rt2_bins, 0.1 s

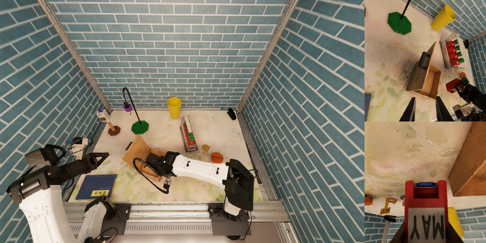R 210 -29 123, 50 -12 -86, 32 95 5, 46. L 186 284 270, 70 -42 -57, -1 -81 58, 26. Camera -58 -60 801, 64 -1 -77, -1 -100 1

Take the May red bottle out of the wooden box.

0 126 124 119 122 121 131 162 128 128 128 128 128 128 185
